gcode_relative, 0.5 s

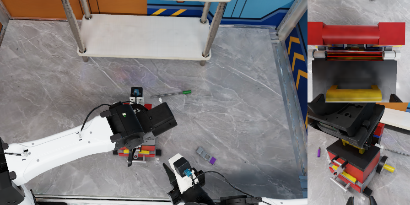R 123 -94 160, 77 54 -34, 57 -82 1, 18. L 224 -4 151, 40 -1 -92, -1 -100 1, 73. Camera -43 -40 890, 43 -1 -90, 2 -100 2

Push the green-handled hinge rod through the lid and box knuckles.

T1 G91 G1 X0.0 Y0.0 Z0.0 A0.0 B0.0 C0.0 S19.1
T2 G91 G1 X-12.3 Y33.7 Z27.6 A-0.2 B-0.3 C0.0 S73.6
